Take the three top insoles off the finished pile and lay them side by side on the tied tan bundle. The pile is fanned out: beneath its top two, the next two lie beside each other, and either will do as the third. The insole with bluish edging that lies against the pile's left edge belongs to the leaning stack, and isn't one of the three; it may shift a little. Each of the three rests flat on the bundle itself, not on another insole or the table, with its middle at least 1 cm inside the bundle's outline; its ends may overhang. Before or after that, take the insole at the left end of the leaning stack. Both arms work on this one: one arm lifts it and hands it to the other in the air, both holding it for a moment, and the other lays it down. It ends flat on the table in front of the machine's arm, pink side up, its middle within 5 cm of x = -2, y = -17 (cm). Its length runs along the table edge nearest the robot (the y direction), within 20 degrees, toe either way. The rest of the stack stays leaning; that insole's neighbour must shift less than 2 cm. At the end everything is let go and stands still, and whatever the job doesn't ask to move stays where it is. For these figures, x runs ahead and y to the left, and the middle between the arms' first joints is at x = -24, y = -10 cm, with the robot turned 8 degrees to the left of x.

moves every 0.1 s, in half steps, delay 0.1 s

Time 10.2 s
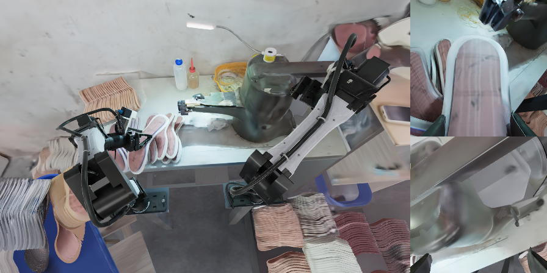C560 R578626360497574567587535466092 L444674356568553551572464441059

R448522470486528523500 L565528481493522510490
R451524470486532523500 L563530480492520512490
R447534469484534526500 L570534481492524514490
R455528471486530523500 L559532482492520514490
R460532473486532523500 L558532483492518514490
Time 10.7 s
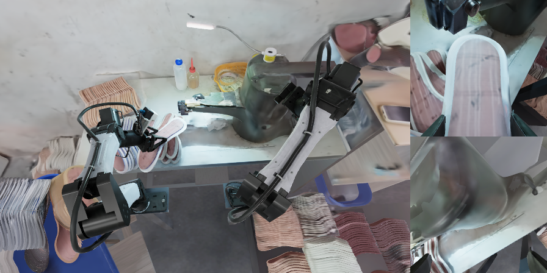C560 R565633355493580560575544450092 L460674354573556539560475424059

R454540473484534526500 L565534484493522519490
R463534478485530522500 L552534483493516516490
R464538480484534523500 L553534484493516519490
R461548480482536525500 L562534487498520523490
R468540484485532519500 L551532490498516520490
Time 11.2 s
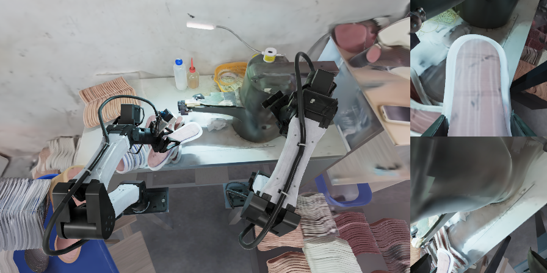C560 R555642350487585552560548436092 L474675351575561527545483412059

R471540489485534519500 L548532496499516521490
R466546495482536522500 L558526500503520523490
R472542495483532517500 L551520504503516520490
R470544497482534519500 L553516509506516520490
R465548499482534519500 L561516508509520522490
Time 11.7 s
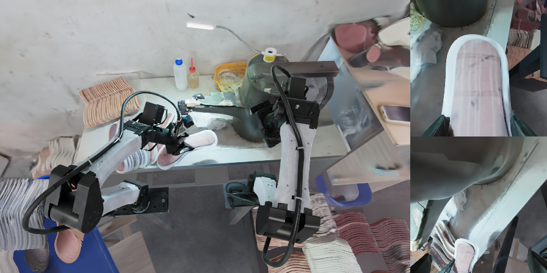C560 R546652348481589542544546423092 L487677348573567514528490405059

R469542498483530517500 L555516508508518521490
R466546498479534516500 L555516508510518521490
R460550501476534516500 L562518510512522522490
R466546501479530513500 L555518508512520520490
R463548501476532513500 L546518510510516518490
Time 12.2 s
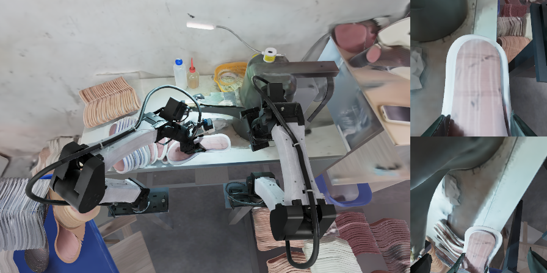C560 R536662347475591532528538412092 L501678346568573504510496401059

R458552501475534515500 L538518509512514517490
R463546498478530512500 L531518508510512515490
R465548497478528512500 L514520505506506514490
R465546499482524510500 L502520507503502511490
R466546495480522509500 L499518507502500510490
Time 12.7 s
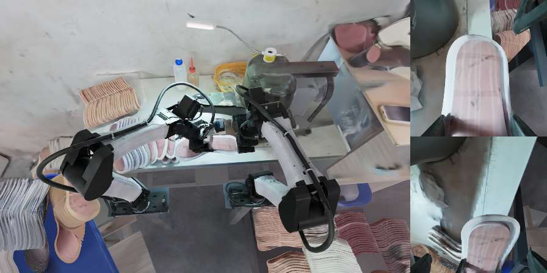C560 R528673347471593521512525404092 L507678346565576501501501400059

R474540495486516506500 L500518506503498508490
R482534496493512504500 L500518506502498507490
R487530496497508503500 L499516504502498507490
R490524496499506501500 L500512503
R491518497 L500506503
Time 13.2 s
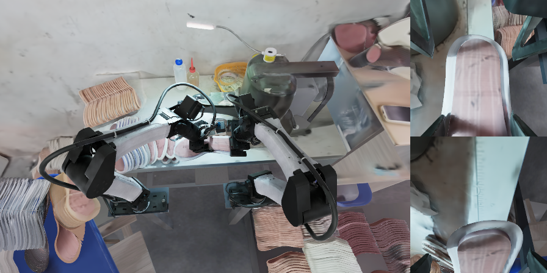C560 R523682346470594517505519402092 L507680347562578502501501400059

R492514500 L501502501
R494514500
R494516500
R494516500
R496510499
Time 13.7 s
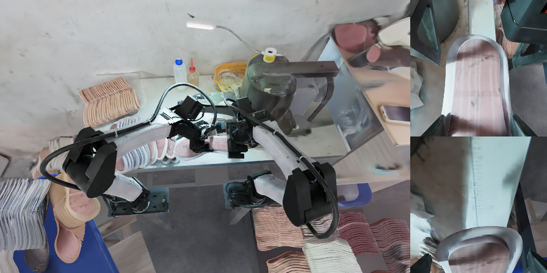C560 R522685346469594517504519402092 L507680347561579503501502400059

R497506500
hold
R499500501500502500460
R499500501500502500460
R499500501500502500475
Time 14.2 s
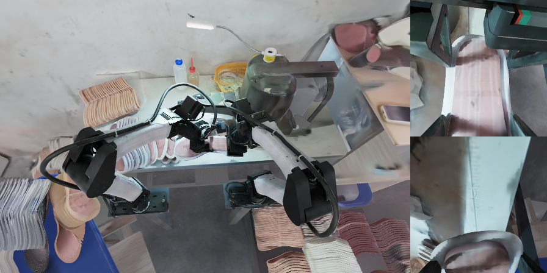C560 R522686346469594517504519402065 L507680347562579502501502400059

R499500499499500499487
R499500499499500499488
R499500499499500499488
hold
hold
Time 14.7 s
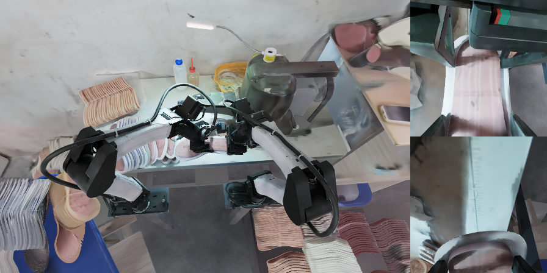C560 R522686346470594517503519402059 L507680347562579502501502400059

hold
hold
hold
L499498501500500500524
L499498501500500500524
R500496503 L500498500500500500515
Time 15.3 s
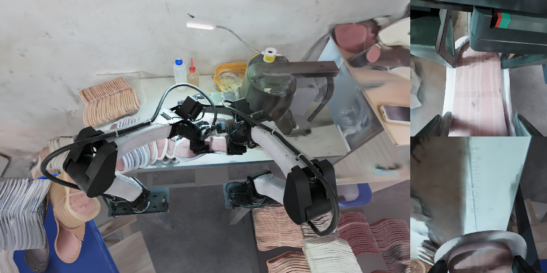C560 R521687346470594516504518402059 L507680347561579502501502400075

R502494504
R502496504
R502494504
R502496504 L479476505500498500500
R502496504 L458456507500496500500
R500496503 L463448509
R517512502504508501490 L459440519504488490500
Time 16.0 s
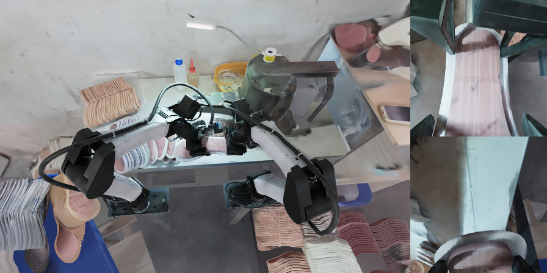C560 R522687345471594516504517402059 L503679347559581501504498400082

R535528503507518501490 L445448520498480490500
R537534499504516498490 L451460514497482492500
R546552486500518497490 L461472515496480490500
R556560490503522497490 L464484515491476492500
R559562487501522496490 L462492514488474492500
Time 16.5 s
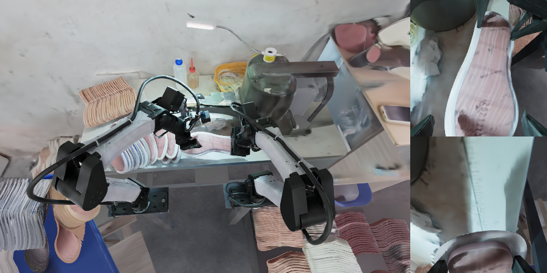C560 R528691347472593525491523403059 L493673352560579509518498402082

R544566486498514496490 L454498514484468493500
R528570488498508496490 L445504514480462492500
R515562484 L437508514477456492495
R508554480493500496490 L435512513476454491495
R505536483494498497490 L437512512476454491495
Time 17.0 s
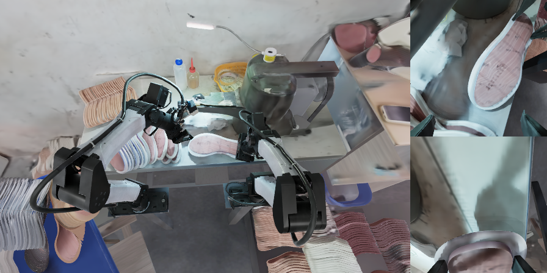C560 R534701348475592530481526405059 L482672359559578519542491410079

R505528483494498497490 L438514513476454491500
R507522484494498497518 L438514513476454491500
R505520486494500497518 L438514513476454491500
R504520484493500499512 L438516513476454491500
R504520484493500499500 L438518516474454489500
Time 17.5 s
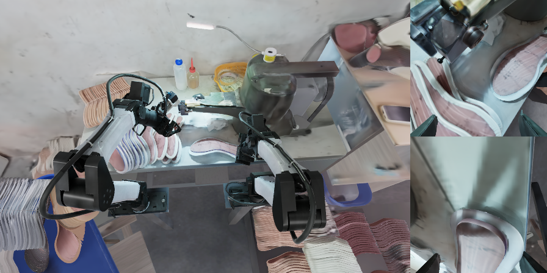C560 R534702347475592530481526405075 L468673366554579530568480429076

R504494482 L438520519474454489500
R502464483 L438518521474452489500
R497430486 L443510523479456491494
R492404503511500500500 L445504525481458493494
R490410510516500501500 L455502521486466495500
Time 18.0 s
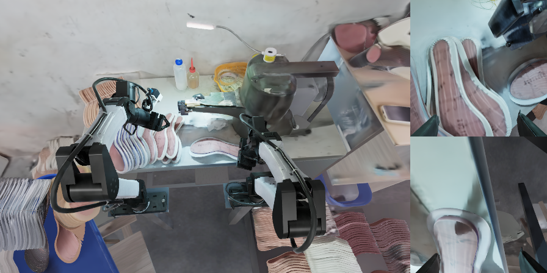C560 R535699340476594522482518403075 L455676371548580535584468456072

R490424504511502500500 L451504522483462495500
R493436499508504500500 L444506524482460496500
R494450506508504500500 L454506520486466498500
R497464511508506500500 L475518515486478498500
R500476511506504500500 L492528512487486499500
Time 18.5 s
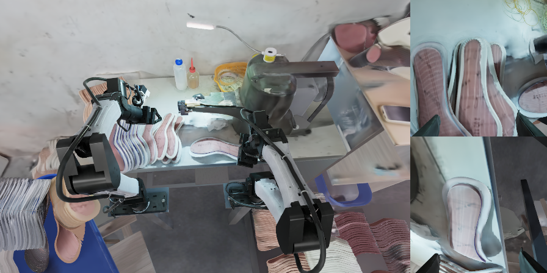C560 R533688339475593526483522404075 L446677375543582537590463478070

R502480510504504498500 L496532513487490499500
R502480510504504498500 L499528510492494500500
R502480510504504498500 L502526504494498500500
R500486508 L503524503
R500492503 L506526497494502500500
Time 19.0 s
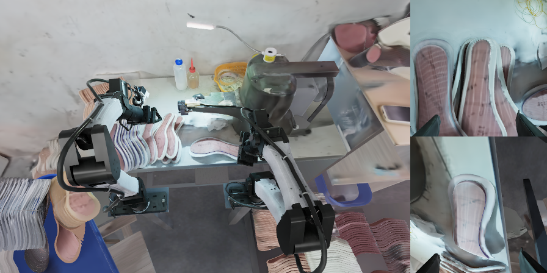C560 R533686340475593528482524405075 L445682378542583536591461484070

L510532493492502500500
L511536488490502499500
L510534487490502499500
L507528487492502500500
L505522489492502500500
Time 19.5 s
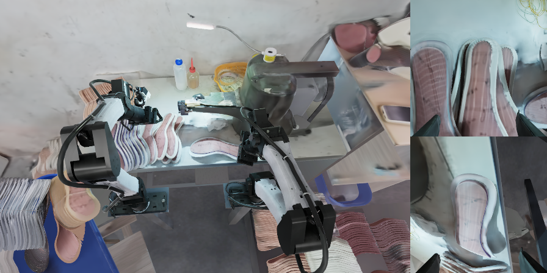C560 R533686340476593528481524405075 L446684378542584535591461484070

L505520489493502502500
L505518489494500500500
L505518489494500500500
L503514491
L501510496
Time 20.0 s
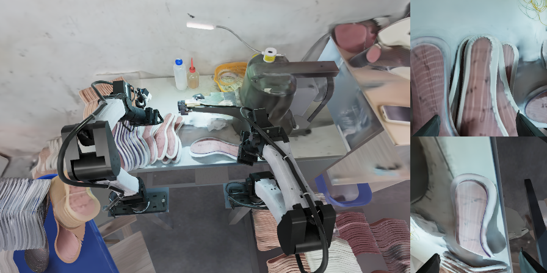C560 R533686340476593528481524405075 L446686377542584533591461484070

L500506497
hold
hold
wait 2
L512514511506504500500
L522530521510508501500
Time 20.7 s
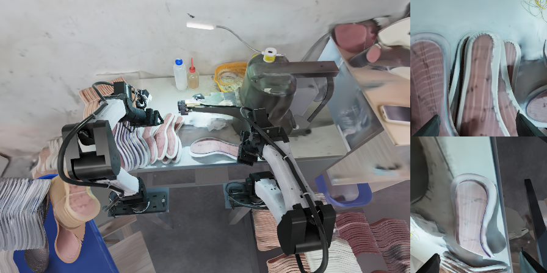C560 R533686340476593528481524405075 L447687377542584533591461484070

L520528514506506500500
L519530507503506500500
L516526509506504500500
L517528508506506500500
L516528504504504498500
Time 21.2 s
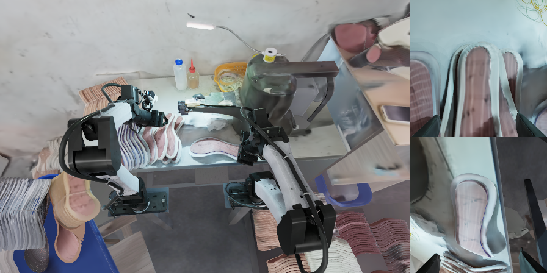C560 R533686340476593528481524405075 L451693381543582537590463477070

L510518504
L508514500501502499500
L507512501
L508514500503502500500
L508516500
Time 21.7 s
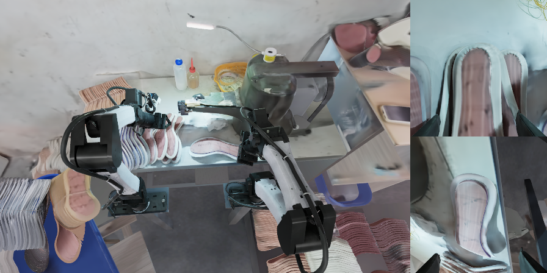C560 R533686340476593528481524405075 L453697382544581539589464474070

L508518497503504500500
L504514498
L503510497
hold
hold
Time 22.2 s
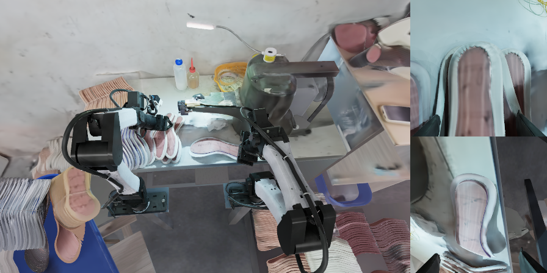C560 R533686340476593528481524405075 L454699382545580540589464473070

hold
L501500499500500500470
L501500499500500500470
L500500500500500500486
L500500500500500500486
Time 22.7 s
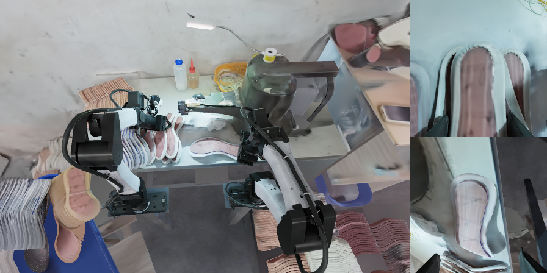C560 R533686340476593528481524405075 L454699382545580540589464473055

L500500500500500500486
L506476506503500500490
L513454512506500500490
L524432506
L533412503507500498490
L524400506511502497490
L510400510513502498490
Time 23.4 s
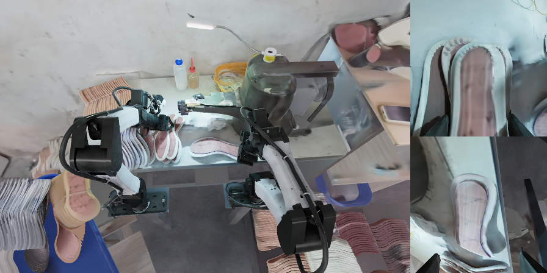C560 R533686340476593528481524405075 L458695379545582536589463472055

L503422514514500500490
L503442517514500500490
L500458517511500500490
L499462516510500498490
L498462517510500498490
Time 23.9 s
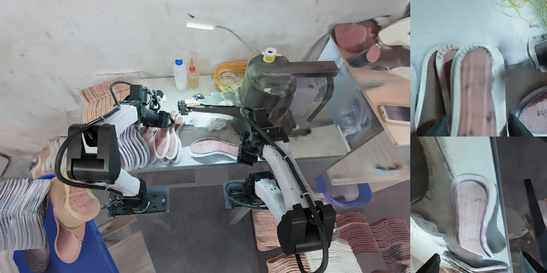C560 R533686340476593528481524405075 L459688379546581536588463471055

L498462517510498498490
L499466516510498498490
L500478508507500498490
L500490503
hold
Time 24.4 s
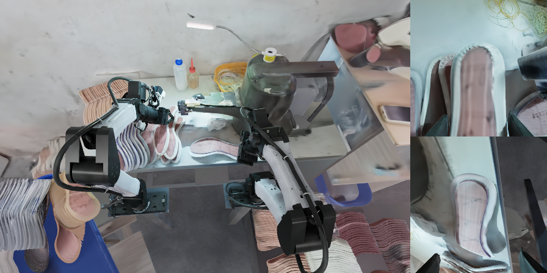C560 R533686340476593528481524405075 L459684381546579540588465469055

hold
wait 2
L473492513499492504490
L447486527497486506490
L443488531499484507490
L433498536496484513490
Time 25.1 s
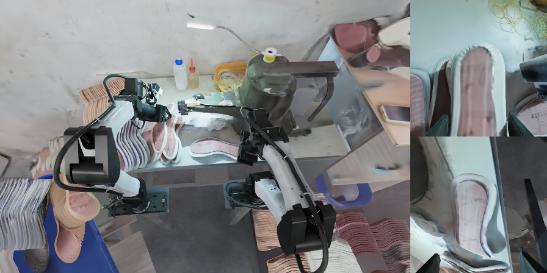C560 R533686340476593528481524405075 L456680383544579542590465473055

L427510533491484516490
L413510539489480520490
L434512529492486517490
L433514530492486517490
L426516532491484516490
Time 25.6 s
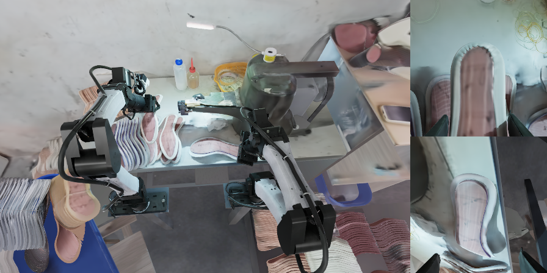C560 R533686340476593528481524405075 L444676390534582545594470483055

L410514539491482519490
L431518526491486516490
L431520526491488516490
L424520530489486517490
L409520538488482519490
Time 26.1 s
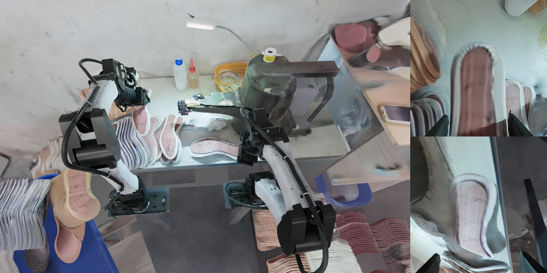C560 R533686340476593528481524405075 L432674397525585546597476493055

L430524524491486516490
L430526524491486516490
L423528529488486516490
L408528539488482519490
L428532523489486514490
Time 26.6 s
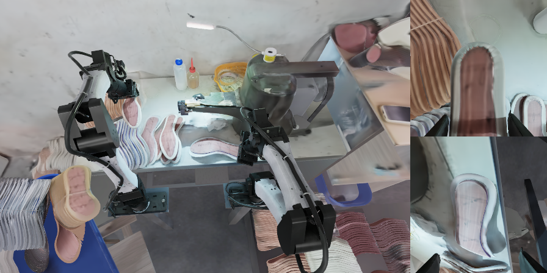C560 R533686340476593528481524405075 L418673405514588546598482504055

L430534522488486516490
L423532526486484514490
L408532536488482516490
L427536519488486513490
L427538519488486513490
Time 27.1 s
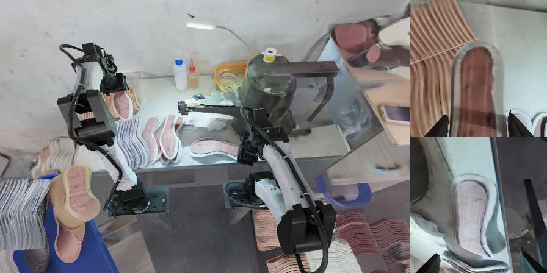C560 R533686340476593528481524405075 L405673412504589545599489513055

L421536525486484514490
L406538535488480516490
L427542519486484512490
L427544516486484512490
L421542522486482512490
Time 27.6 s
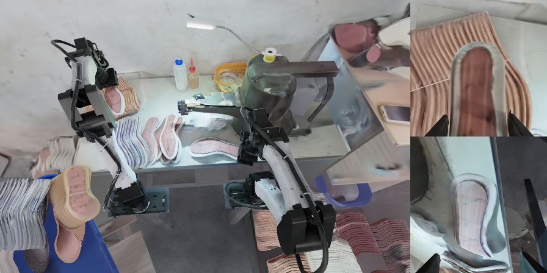C560 R533686340476593528481524405075 L393674418495590543598495521055

L412544532488480516490
L423570523486482512490
L438592516486484509490
L466600512486490506490
L485596516490496504490
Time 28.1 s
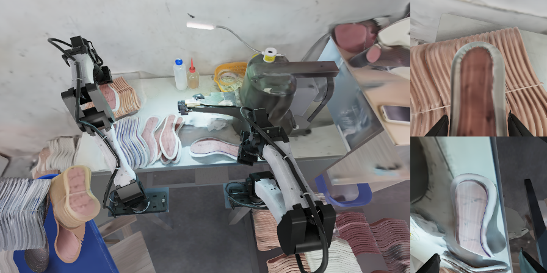C560 R533686340476593528481524405075 L382679425488591540596501528055

L490578507492498506490
L494572497489496503490
L493570487484496502490
L493564487487496502490
L493562487487496502520
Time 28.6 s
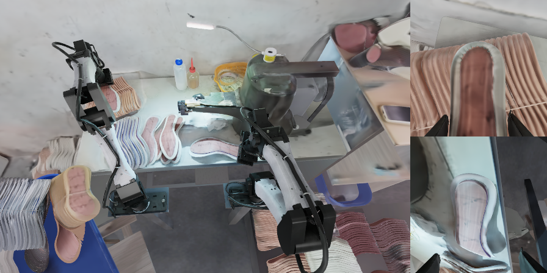C560 R533686340476593528481524405075 L380683428486590542596502528055

L495560487486496500520
L494558486486496500514
L494558486487496502500
L495552487489498500500
L498536490492498500500
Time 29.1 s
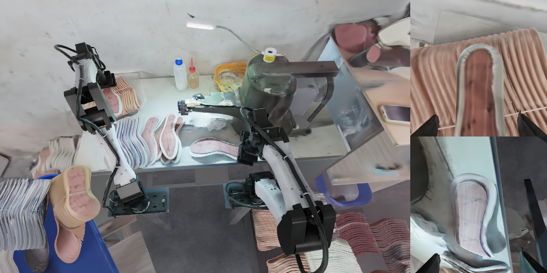C560 R533686340476593528481524405075 L380688427485591539596503529073

L498490496500498503500
L500452497507500504500
L518416484513502504500
L535382469517504505500
L556378462520508505500
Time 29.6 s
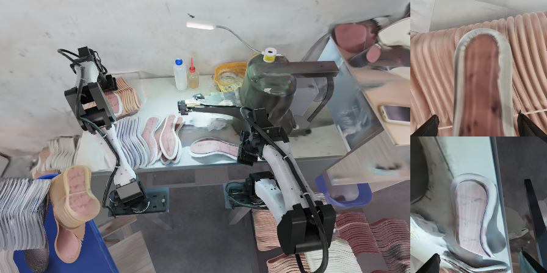C560 R533686340476593528481524405075 L381690423485592535595504530073

L568388466520512505500
L578418461513514501500
L556448473508512500500
L554458472508512497500
L561456464511512497500
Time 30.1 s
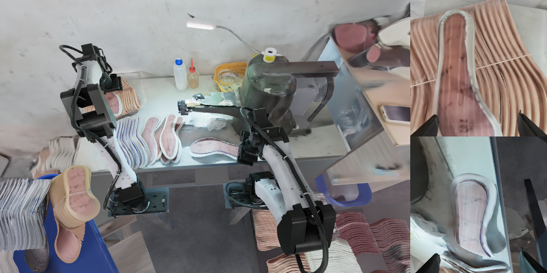C560 R533686340476593528481524405075 L392680415486591539597504524073

L577448457511514497500
L562440476514512497500
L560444477514512497500
L564458467511512494500
L579464454510514493500
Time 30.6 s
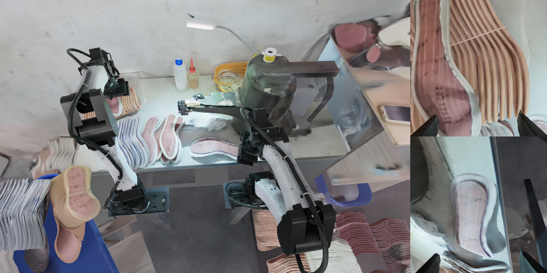C560 R533686340476593528481524405075 L403679407489592539598504518073

L560460472514510494500
L559458473514510494500
L564466464513510493500
L579472454511512491500
L560466472513510493500
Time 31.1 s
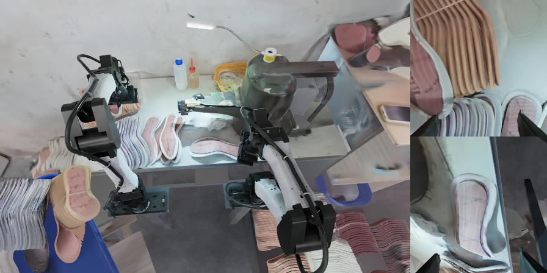C560 R533686340476593528481524405075 L415679398494592539599502512073

L560466472513510493495
L564472464511510491495
L579476451510512490500
L557470472513510493500
L557472472513508493500
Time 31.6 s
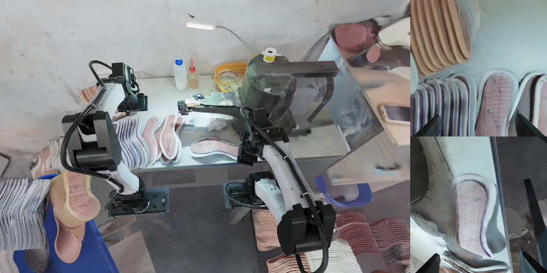C560 R533686340476593528481524405075 L427679390498592539600499506069

L563478463511510491500
L578480450510512490500
L554474469511508491500
L556476470511506491500
L560484463508508491500
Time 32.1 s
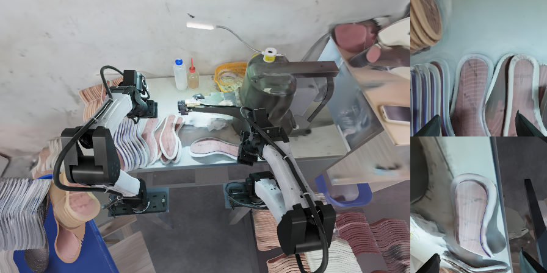C560 R533686340476593528481524405075 L438679382503591541600497499069

L567488456508510491500
L545482473508506491500
L534494485506504494500
L530504492504504496500
L532512492501506496500
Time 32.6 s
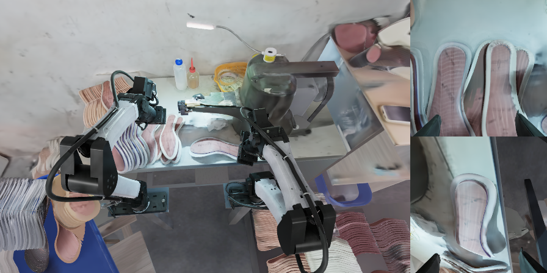C560 R533686340476593528481524405075 L448680376508591541600494494069

L522510494503504497500
L517510497501504499500
L513512498
L513512501499504499500
L511512500
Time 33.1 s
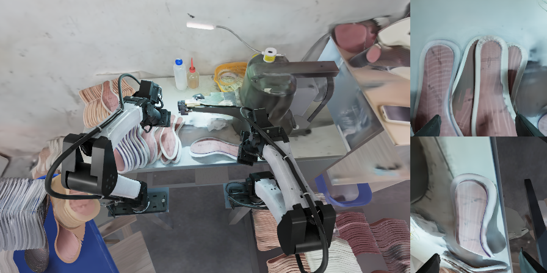C560 R533686340476593528481524405075 L452684376510591540599493492069

L513512498499504499500
L513512498
L511508500501504499500
L508502497
L507498498
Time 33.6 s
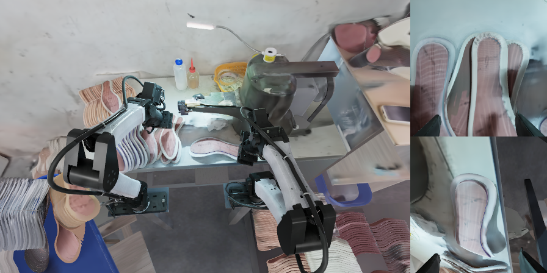C560 R533686340476593528481524405075 L453687376510592538599493491069

L506496500
L506496500
L506496500
L504496498
L504494498
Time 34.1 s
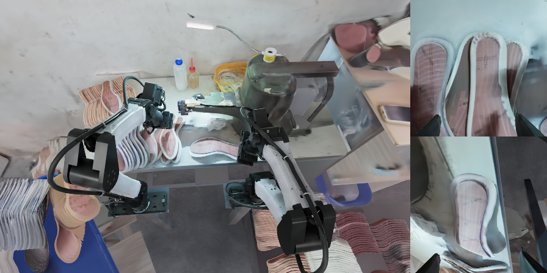C560 R533686340476593528481524405075 L454687376510592538599493490069

L503494500
L503494500
L501494501
L501492501
L501492501
L500494500
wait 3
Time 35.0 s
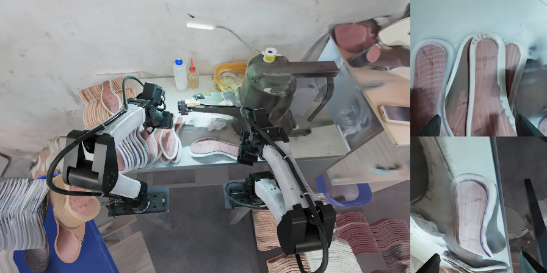C560 R533686340476593528481524405075 L454687376511591539599493490069

hold
L509518508504502498500
L517534517510502496500
L514534508
L513544501499500499500
L511548505500500497500
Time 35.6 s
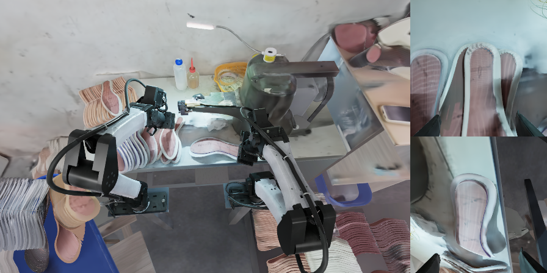C560 R533686340476593528481524405075 L456688379513588546599492488069

L513552504
L508550500496500499500
L507538498
L504536496
L503534497496498499500
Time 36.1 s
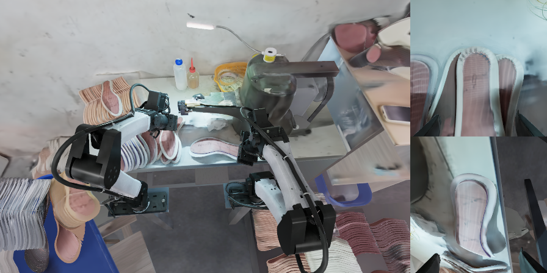C560 R533686340476593528481524405075 L458694381515586550599491487069

L503536497
L503538494494500500500
L501538496
L501534496494500500500
L501528493
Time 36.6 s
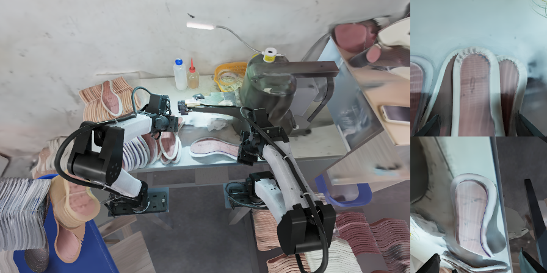C560 R533686340476593528481524405075 L458697382515585551599490486069

L501522493
L500520494
L501518496
L501518496
L501516496
